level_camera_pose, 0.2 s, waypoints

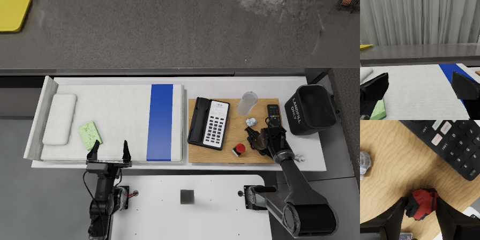R 291 859 186, 8 99 7, 64 0 -77, 47. L -291 742 174, 3 -3 100, 100 4 -3, 99. Camera 933, -4 94 33, 100 4 0
R573715297508599507564500423047 L427685294503497600600504497099

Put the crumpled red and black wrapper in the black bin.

R579702302510598515567504426002
